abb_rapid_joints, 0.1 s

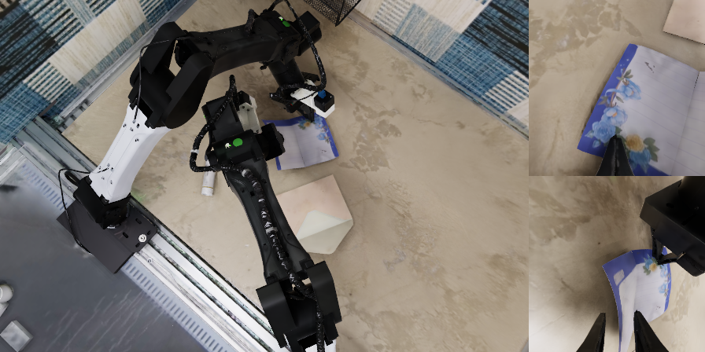R joints 61 146 128 -56 35 -2, 346 134 52, 60 -7 -79, 67 -50 55, 27. L joints -9 142 112 -56 43 87, 457 115 14, -8 -68 -73, -99 12 0, 0. Camera 142 -2 771, 17 14 -98, 64 -77 1
T_ROB_R: MoveAbsJ [61.0,145.6,128.0,-55.8,34.9,-2.4], vmax, fine, tool0;
T_ROB_R: g_MoveTo 27.3;
T_ROB_L: MoveAbsJ [-8.6,141.7,111.7,-56.3,43.2,86.8], vmax, fine, tool0;
T_ROB_L: g_MoveTo 0.0;

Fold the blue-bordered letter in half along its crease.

T_ROB_R: MoveAbsJ [60.9,145.3,128.8,-56.8,35.7,-1.9], vmax, fine, tool0;
T_ROB_R: g_MoveTo 26.2;
T_ROB_L: MoveAbsJ [-8.7,141.7,111.3,-56.6,41.7,86.8], vmax, fine, tool0;
